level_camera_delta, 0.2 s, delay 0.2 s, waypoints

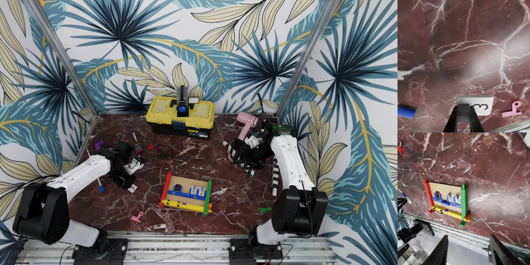R 181 694 382, -49 87 4, 86 49 -16, 48. L -303 826 348, 1 100 2, 84 1 -54, 13. Camera 898, 1 79 62, 100 -2 0

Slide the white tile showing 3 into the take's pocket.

R500500500501500500501 L540480530498536501487
